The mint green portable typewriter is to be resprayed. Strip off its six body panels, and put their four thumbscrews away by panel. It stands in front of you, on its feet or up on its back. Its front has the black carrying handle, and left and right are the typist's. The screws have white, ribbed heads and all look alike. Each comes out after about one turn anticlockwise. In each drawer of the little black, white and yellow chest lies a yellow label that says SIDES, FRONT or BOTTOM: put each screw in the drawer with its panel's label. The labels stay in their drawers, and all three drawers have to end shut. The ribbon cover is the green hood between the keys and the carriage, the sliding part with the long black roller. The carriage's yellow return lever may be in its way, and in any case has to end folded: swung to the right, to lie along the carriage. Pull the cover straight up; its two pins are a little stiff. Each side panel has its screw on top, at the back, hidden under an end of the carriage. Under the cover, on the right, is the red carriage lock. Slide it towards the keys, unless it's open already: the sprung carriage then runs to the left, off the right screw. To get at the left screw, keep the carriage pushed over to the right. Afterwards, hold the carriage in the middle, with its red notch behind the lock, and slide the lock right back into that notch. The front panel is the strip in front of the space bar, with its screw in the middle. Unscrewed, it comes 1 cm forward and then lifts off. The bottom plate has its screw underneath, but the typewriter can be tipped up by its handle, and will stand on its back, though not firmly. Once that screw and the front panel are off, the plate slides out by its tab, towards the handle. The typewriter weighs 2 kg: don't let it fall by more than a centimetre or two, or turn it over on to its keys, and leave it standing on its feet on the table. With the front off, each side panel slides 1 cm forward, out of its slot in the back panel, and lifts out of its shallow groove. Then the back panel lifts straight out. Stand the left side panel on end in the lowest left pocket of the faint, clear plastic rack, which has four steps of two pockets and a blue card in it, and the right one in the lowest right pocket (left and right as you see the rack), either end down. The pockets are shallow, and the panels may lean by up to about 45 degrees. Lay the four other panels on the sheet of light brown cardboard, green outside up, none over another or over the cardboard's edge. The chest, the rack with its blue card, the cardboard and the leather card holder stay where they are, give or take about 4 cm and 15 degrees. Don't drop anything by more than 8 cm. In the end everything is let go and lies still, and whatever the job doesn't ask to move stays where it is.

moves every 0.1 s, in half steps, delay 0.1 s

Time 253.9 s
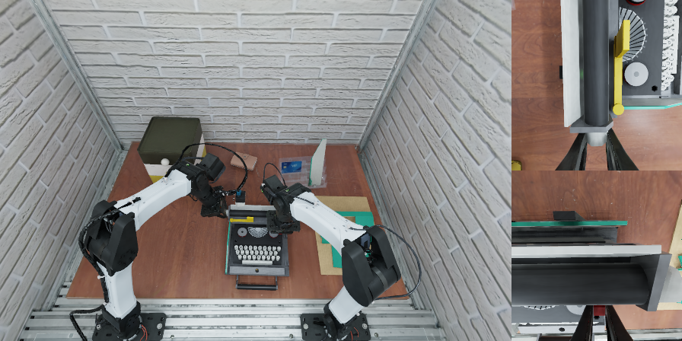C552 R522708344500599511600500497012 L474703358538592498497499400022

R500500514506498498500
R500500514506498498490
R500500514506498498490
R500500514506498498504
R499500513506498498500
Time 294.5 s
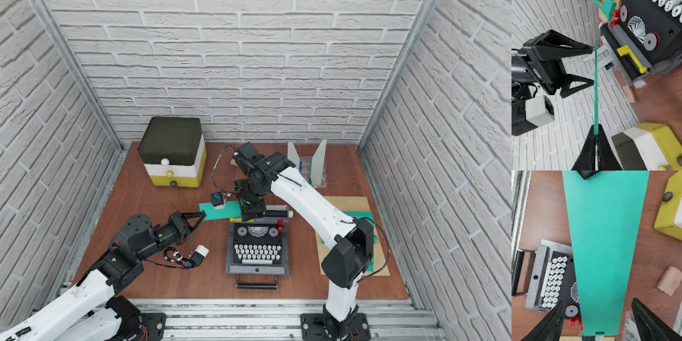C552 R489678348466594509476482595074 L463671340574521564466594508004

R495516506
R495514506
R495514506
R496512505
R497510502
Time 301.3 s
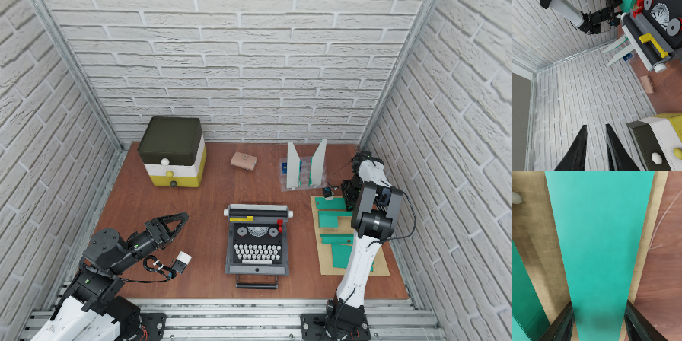C552 R594728383501600500502500600052 L454658331575504566475594522023

R499502498498500501513
R499502498498500501510
hold
hold
hold
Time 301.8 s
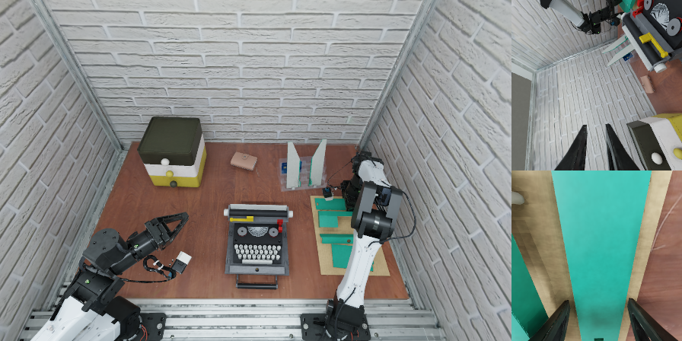C552 R594729383500600500502500600064 L454658331575504566475594522023

R499462503509500499500
R499422503518500495500
R499380498520500494500
R500340493520500494500
R501332470517500496500
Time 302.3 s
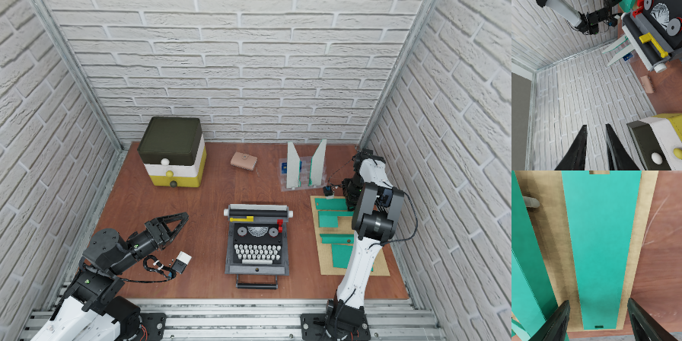C552 R594722383501600503502497600064 L454658331575504566475594522023

R501344446512500496500
R500364415
R501374402
R503382396
R499388393
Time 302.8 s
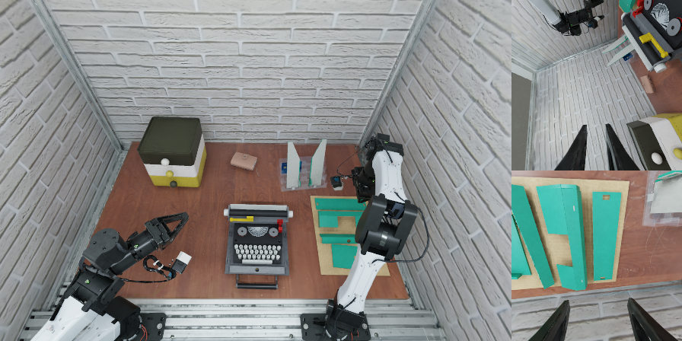C552 R594695374504599510501490600064 L454658331575504566475594522023

R497422422
R496452452
R497474478
R499480491
R501480494
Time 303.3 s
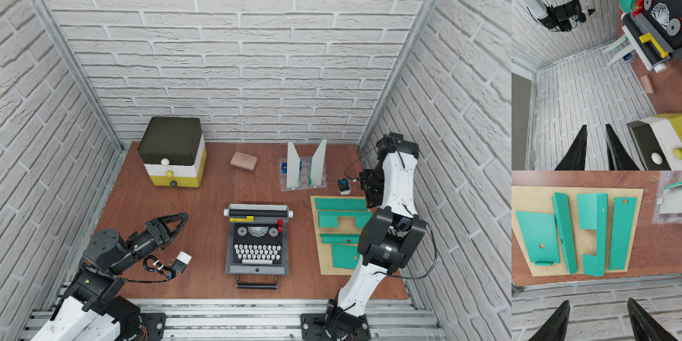C552 R593686363503600507501493600064 L454658331575504566475594522023

R502480496507502500500
R502480496507502500500
R501482497506502498500
R500486500
R498492501
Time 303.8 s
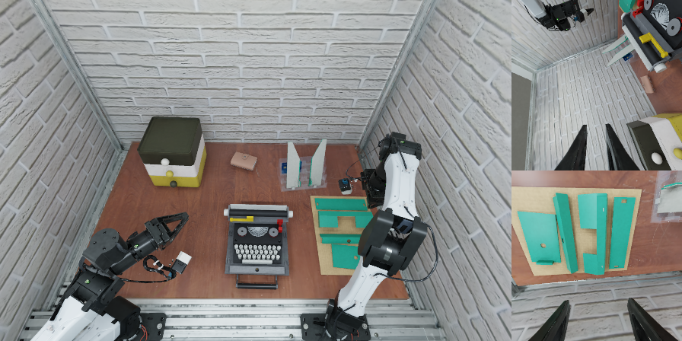C552 R594684362503600508502492600064 L454658331575504566475594522023

hold
hold
hold
R508530473502540503500
R516558445506578505500
R521580422508610509500
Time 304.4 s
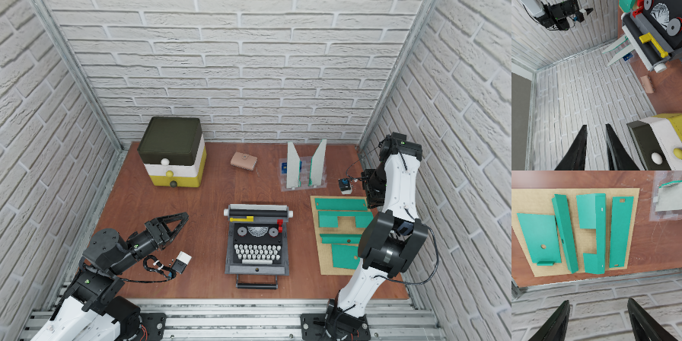C552 R593685360503600508509492599064 L454658331575504566475594522023

R531580430516626506500
R536580443521632502462
R536586446521634502462
R537586448521636502480
R538586447521638502500
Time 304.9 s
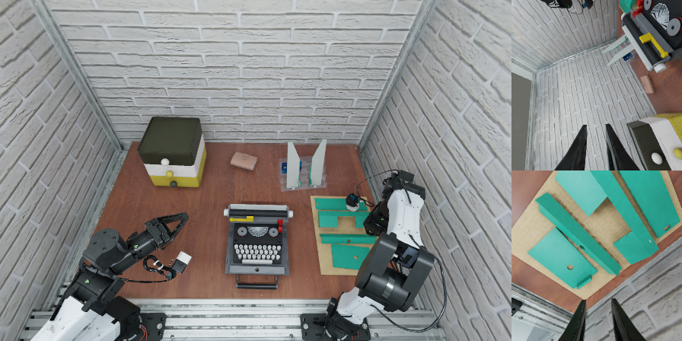C552 R597702340504600508574492566027 L454658331575504566475594522023

R538584449518632502500
R535582452516626501500
R528570473508590502500
R522560492502560503500
R520550508498532504500
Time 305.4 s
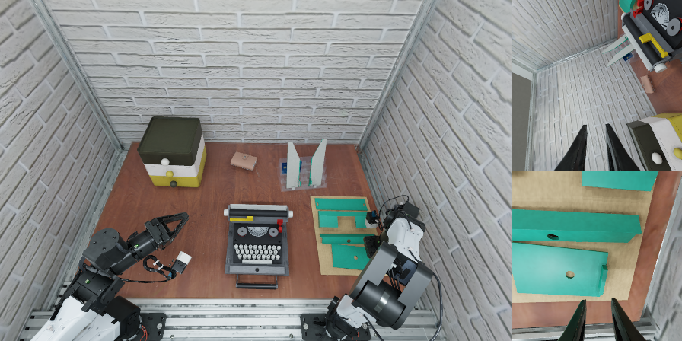C552 R601717327506600507600494501027 L454658331575504566475594522023

R512552506491518508500
R507548503488512508500
R507540503490508507500
R509530506493506505500
R510524508497504502500
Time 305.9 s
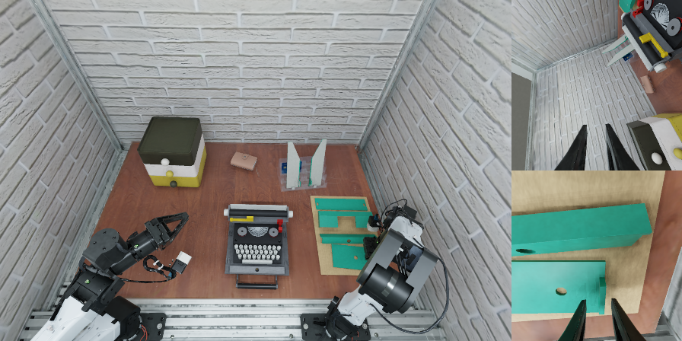C552 R602724327501600501600499491027 L454658331575504566475594522023

R510518508
R509514506
R508510504
R508510504
R508510504
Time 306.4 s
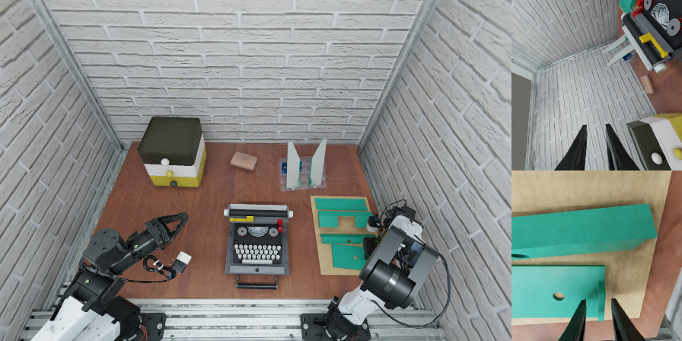C552 R602726327500600500600500491027 L454658331575504566475594522023

R505510504
R505506504
R502502503
hold
hold
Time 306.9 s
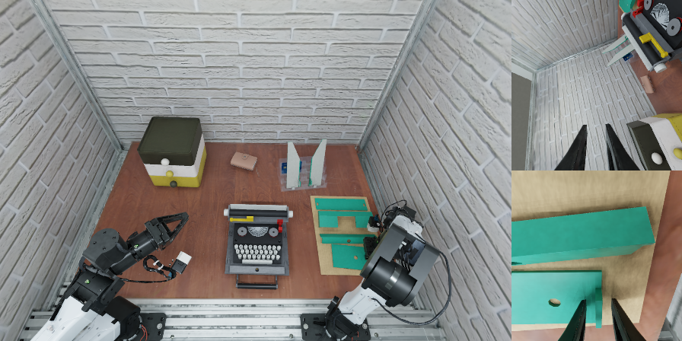C552 R603727328500600500599500490027 L454658331575504566475594522023

hold
R500500500498500501474
R499500498498500501474
R499500498498500501490
R498500497
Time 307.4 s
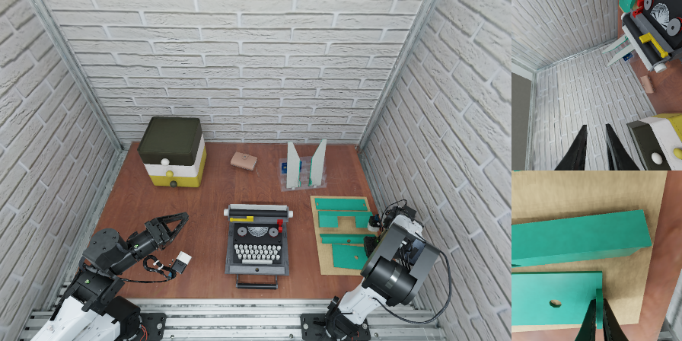C552 R603727328500600500599500490006 L454658331575504566475594522023

R498500497
R498500497
R498500497498494501496
R498500497498488501496
R498500497498484501496
R498500497498480501495
R498500497500484500495
R498500497500488500496
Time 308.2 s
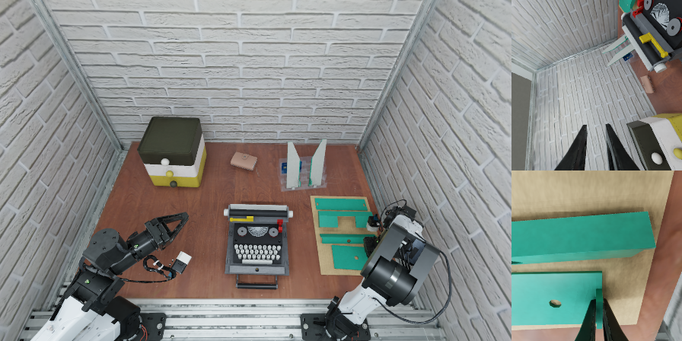C552 R603727328500600500600500494006 L454658331575504566475594522023

R498500497498492501496
R498500497498492501496
R498500497498494501496
hold
hold
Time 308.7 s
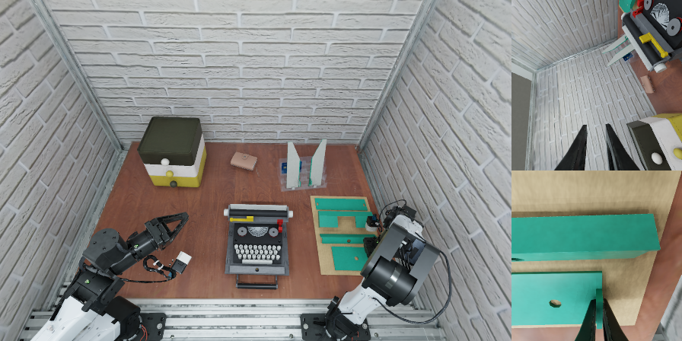C552 R603727328500600500600500498006 L454658331575504566475594522023

hold
hold
hold
R499500498500500500519
R499500498500500500519
